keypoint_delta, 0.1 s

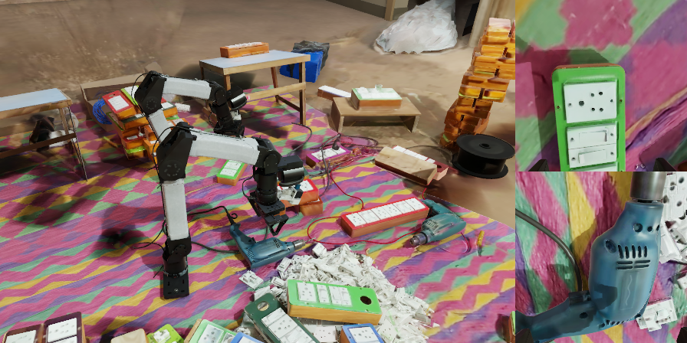R 30 776 938, 2 100 6, 45 4 -89, 94. L -97 775 1442, 23 96 17, 94 -17 -30, 68. Camera 906, 0 54 84, 100 0 0

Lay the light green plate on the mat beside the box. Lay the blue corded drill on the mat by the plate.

R508502491495506492496497482 L505509494496501494504501488
